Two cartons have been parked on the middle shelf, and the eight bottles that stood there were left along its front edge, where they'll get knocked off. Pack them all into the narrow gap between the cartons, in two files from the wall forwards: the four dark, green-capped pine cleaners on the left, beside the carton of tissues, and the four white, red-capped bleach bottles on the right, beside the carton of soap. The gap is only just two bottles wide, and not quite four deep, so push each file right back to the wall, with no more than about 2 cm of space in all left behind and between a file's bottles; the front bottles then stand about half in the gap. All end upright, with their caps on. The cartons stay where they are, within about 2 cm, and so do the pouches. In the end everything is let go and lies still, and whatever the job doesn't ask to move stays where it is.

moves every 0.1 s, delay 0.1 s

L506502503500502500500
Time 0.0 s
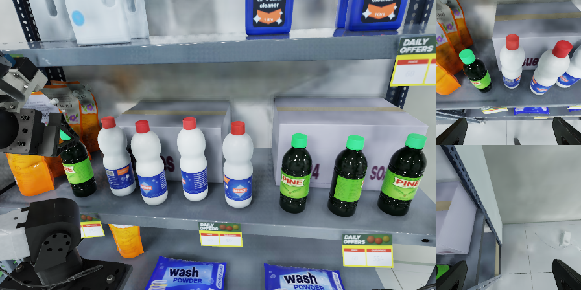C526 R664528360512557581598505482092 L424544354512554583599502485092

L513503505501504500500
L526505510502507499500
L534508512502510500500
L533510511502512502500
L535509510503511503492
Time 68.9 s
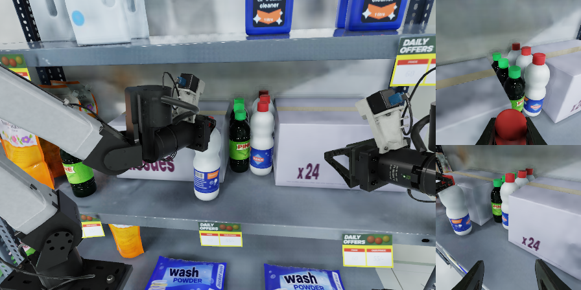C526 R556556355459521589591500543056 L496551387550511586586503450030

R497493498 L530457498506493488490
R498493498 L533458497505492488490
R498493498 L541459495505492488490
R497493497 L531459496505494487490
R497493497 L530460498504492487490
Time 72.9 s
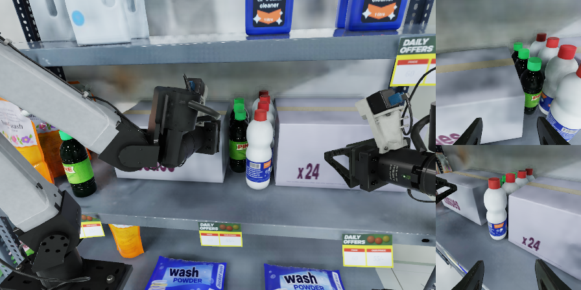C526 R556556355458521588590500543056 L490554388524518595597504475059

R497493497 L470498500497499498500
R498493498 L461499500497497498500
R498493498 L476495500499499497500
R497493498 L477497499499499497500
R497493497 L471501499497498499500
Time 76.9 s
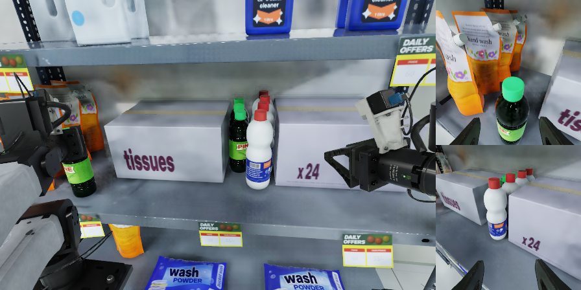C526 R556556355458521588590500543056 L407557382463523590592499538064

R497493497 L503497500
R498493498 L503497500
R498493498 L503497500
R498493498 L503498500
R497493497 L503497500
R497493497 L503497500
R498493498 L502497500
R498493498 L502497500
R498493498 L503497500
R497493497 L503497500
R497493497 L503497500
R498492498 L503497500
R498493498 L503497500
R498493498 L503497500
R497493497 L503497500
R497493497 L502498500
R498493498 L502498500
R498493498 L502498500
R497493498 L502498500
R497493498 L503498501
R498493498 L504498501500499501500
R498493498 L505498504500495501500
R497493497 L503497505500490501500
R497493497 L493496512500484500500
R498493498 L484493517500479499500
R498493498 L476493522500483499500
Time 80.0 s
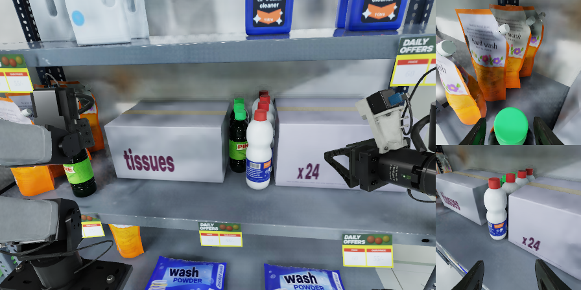C526 R556556355458521588590500543056 L403559395448526582585501553042

R497493498 L501482508503502501468
R497493497 L501483507504502501471
R498493498 L504464509508502501471
R498493498 L507448510512502501471
R498493498 L521449511512505501490
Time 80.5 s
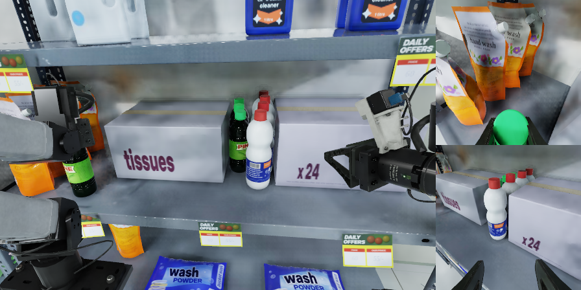C526 R556556355458521588590500543056 L403559396449528581585502553030

R498493498 L534448510514508500490
R497493497 L532448508515507499490
R497493497 L531451505515506498490
R498493498 L532454503514506498490
R498493498 L538456502513507497490
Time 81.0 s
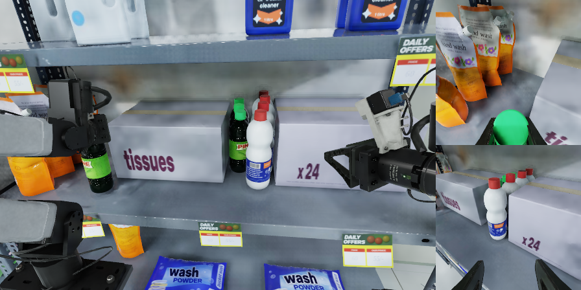C526 R556556355458521588590500543056 L417557398462528588592502539030

R498493498 L525457502513504497490
R497493497 L524457502513503496490
R497493497 L529458501512505496490
R498493498 L537460501512507496490
R498492498 L527460502512504495490
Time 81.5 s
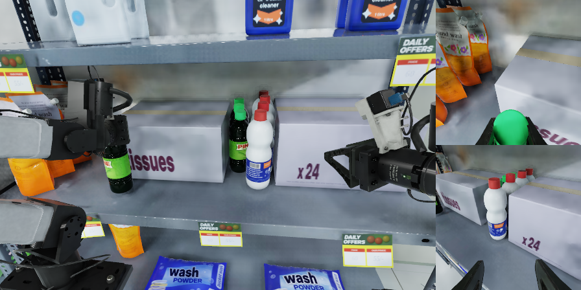C526 R556556355458521588590500543056 L432557397475529593597503525030

R498493498 L526461501511504495490
R497493498 L530461501511505495490
R497493497 L539461501511508494490
R497493497 L529461502510505493490
R498493498 L528460501510504492490
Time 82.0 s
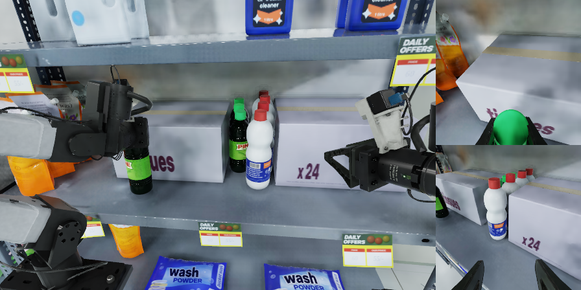C526 R556556355458521588590500543056 L447557395490529595600503509030

R498493498 L532459500510505492490
R498493498 L540461498510507492490
R497493498 L530462500510504491490
R497493497 L530462500509504491490
R497493498 L533462499509504491490
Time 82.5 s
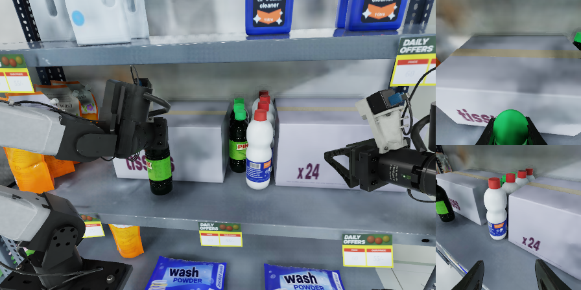C526 R556556355458521588590500543056 L461557393503528596600503496030

R498493498 L541462497509507491490
R498493498 L531462499508504491490
R498493498 L531463499507504491490
R498493498 L535463498508505491490
R497493497 L543464496507507491490
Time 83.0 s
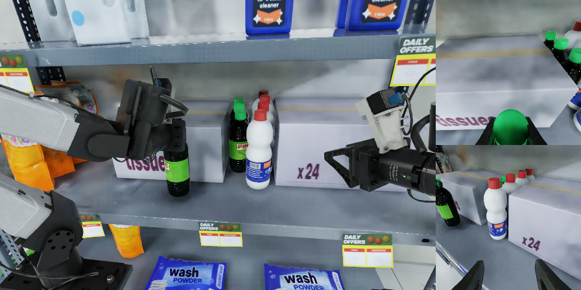C526 R556556355458521588590500543056 L474557390515528595599503483030

R497493497 L533464498507505492490
R498493498 L533464498507505491490
R498492498 L538464497506506491490
R498493498 L547465495506508492490
R497493498 L538464497506506491490
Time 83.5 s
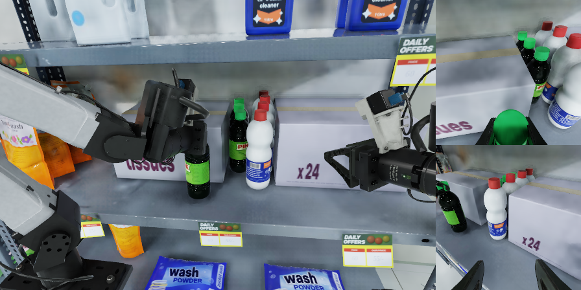C526 R556556355458521588590500543056 L488557387527527592596503471030

R497493497 L539464498506507491490
R497493497 L542465498505508492490
R498493498 L551466497505511492490
R498493498 L540465497505509491490
R498493498 L536465510505507491490
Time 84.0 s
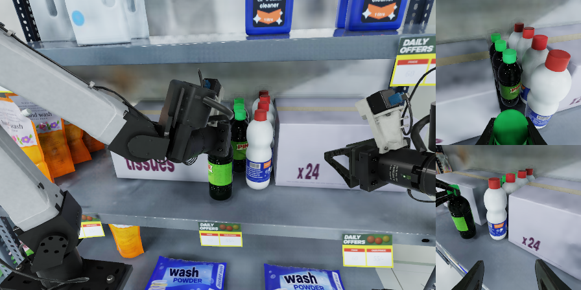C526 R556556355458521588590500543056 L502557385538527588592502460030

R497493498 L534466522506506492490
R497493497 L530465533506504492490
R498493498 L519465540506502492490
R498493498 L514464540506501492490
R497493498 L514463538507501492490
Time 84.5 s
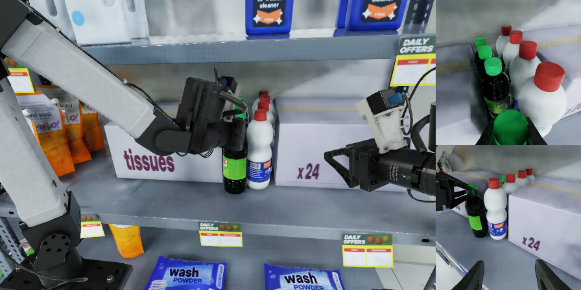C526 R556556355458521588590500543056 L510558394543527586589501455030

R497493498 L516463534507502492490
R498493498 L517462531507503492490
R498493498 L516461526508503492490
R498493498 L515461522508503491490
R497493498 L510476513505502494490
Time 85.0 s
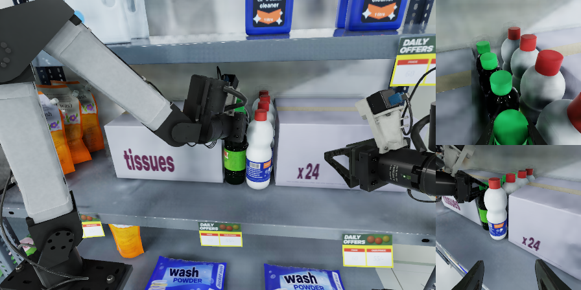C526 R556556355458521588590500543056 L512559405542528586589502455030

R497493497 L505491508503501497490
R497493498 L503493507502500498490
R498493498 L502493507502500498517
R498493498 L502492507502499498517
R498493498 L501489506502499498514
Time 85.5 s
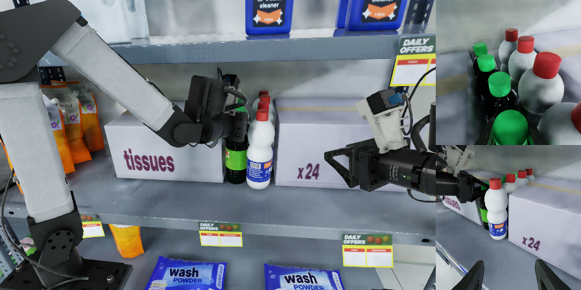C526 R556556355458521588590500543056 L514559405545527585588501453038

R498493498 L496487507502497499500
R497493497 L491485497502497499500
R497493497 L487482487502497499500
R498493498 L481483474503497498500
R498493498 L477485466504496497500
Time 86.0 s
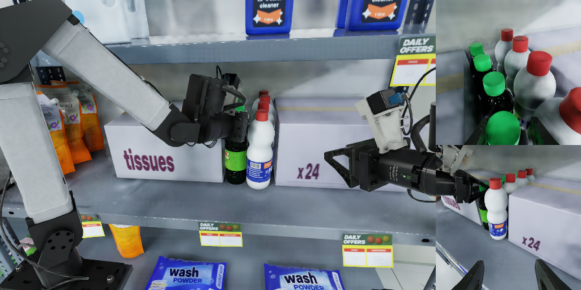C526 R556556355458521588590500543056 L512557402546527585588501452045

R498493498 L481490468503496498500
R497493497 L488493466503497497511
R497493497 L491496464504496496511
R498493498 L491499461505496496505
R498493498 L491497475504495497500
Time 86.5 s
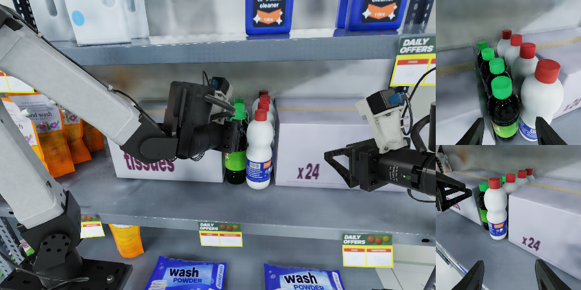C526 R556556355458521588590500543056 L507556387546522586588502452056

R498493498 L492492480502495498500
R497493497 L496488481502496497500
R497493497 L498487479501497497500
R498493498 L497490483501497498500
R498493498 L496490486501496497500
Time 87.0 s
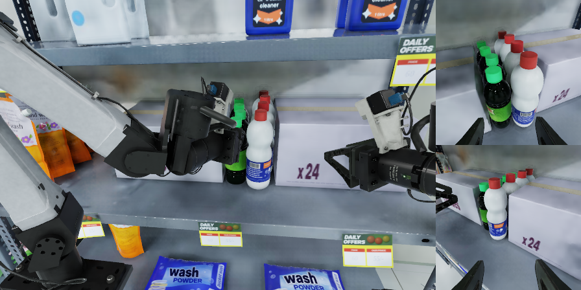C526 R556556355458521588590500543056 L506556378545520587588503453056

R498493498 L497490489501497497500
R497493498 L498487489500497497500
R497493497 L499482488500498497500
R497493498 L501480491500498495500
R498493498 L502478496501498493500
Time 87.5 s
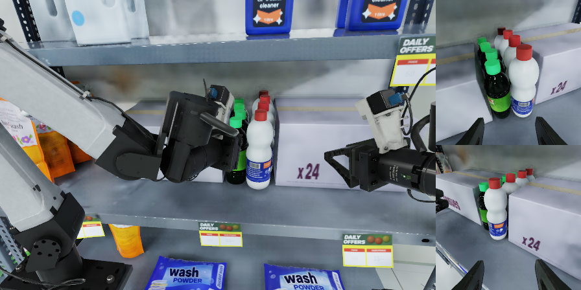C526 R556556355458521588590500543056 L505556373544522587589506454056

R498493498 L503480499501498494500
R498493498 L503482499501499495500
R497493498 L503482499501499495500
R497493498 L504482499501499494500
R498493498 L504483499501499494500
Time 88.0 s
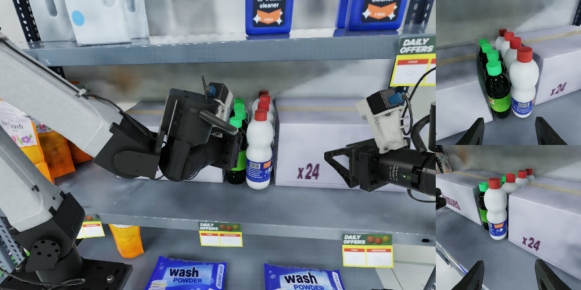C526 R556556355458521588590500543056 L505555372543522588589505455056

R498493498 L504483499501499495500
R497493497 L504483498501500495500
R497493498 L504483498501500495500
R498493498 L504483498501500495500
R498493498 L504483498501500495500
R498493498 L504483498501500495500
R498493498 L504484498501500495500
R497493498 L503486499501499496500
R497493497 L502492500
R497493498 L501495500
R498493498 L501496500
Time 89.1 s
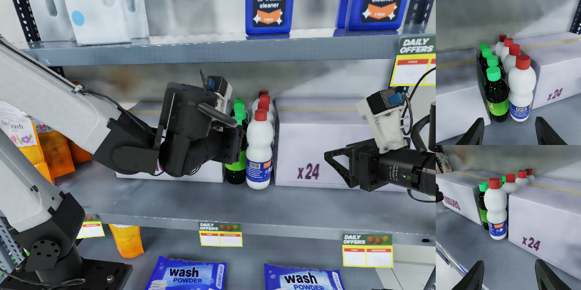C526 R556556355458521588590500543056 L506552372543519588590503456056

R498493498 L501497500
R498493498 L501497500
R498493498 L501497500
R497493498 L501497500
R497493497 L501497500
R498493498 L501497500
R498493498 L501498500
R497493498
R497493498
R498493498
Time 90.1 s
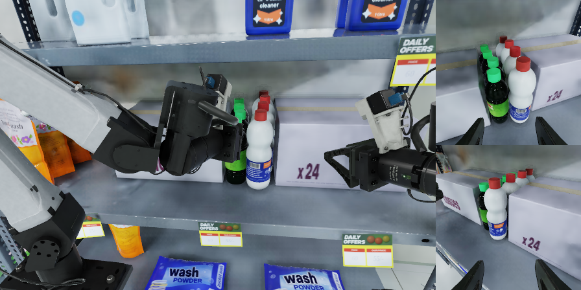C526 R556556355458521588590500543056 L506551372543519588590502456056

R498493498
R498493498
R498493498
R498493498
R497493497
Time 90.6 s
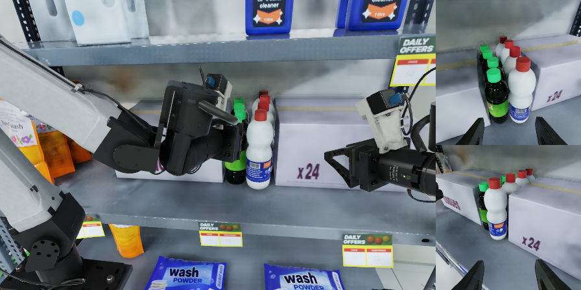C526 R556556355458521588590500543056 L506551372543519588590502456056

R497493497
R498493498
R498493498
R498493498
R497493498
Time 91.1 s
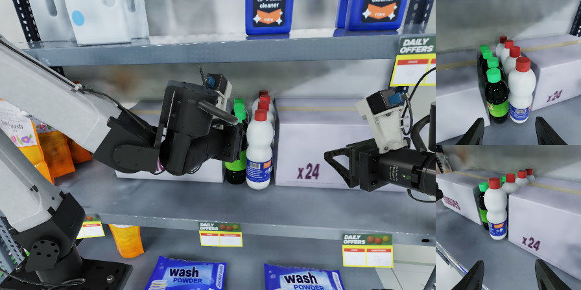C526 R556556355458521588590500543056 L506551372543519588590502456056

done
